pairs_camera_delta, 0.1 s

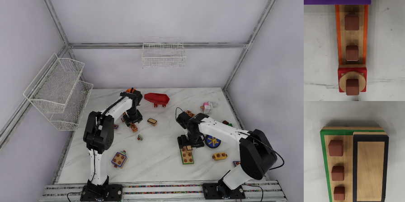R 209 263 833, 1 70 72, 100 -7 5, 87. L -114 146 927, -1 65 76, 86 -38 33, 55. Camera 878, 0 -65 -76

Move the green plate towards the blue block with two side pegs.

R: position x=-5 y=-5 z=+3 rotation rx=+3.4 ry=-0.5 rz=+1.8 grip=+1 | L: position x=+0 y=+0 z=+0 rotation rx=+0.1 ry=+0.0 rz=+0.0 grip=-1
